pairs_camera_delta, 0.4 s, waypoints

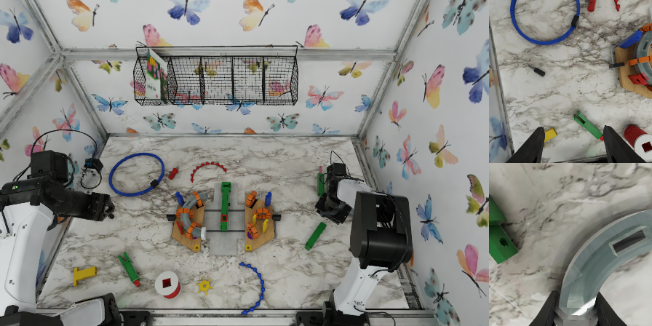R 302 188 959, 14 50 85, 79 47 -40, 36. L -394 120 739, 7 25 97, 98 14 -11, 60. Camera 883, 0 -63 -78

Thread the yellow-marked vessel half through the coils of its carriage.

R: position x=-6 y=-6 z=+8 rotation rx=+2.5 ry=-1.4 rz=-0.2 grip=-36 | L: position x=+0 y=+0 z=+0 rotation rx=+0.1 ry=+0.0 rz=+0.0 grip=+1
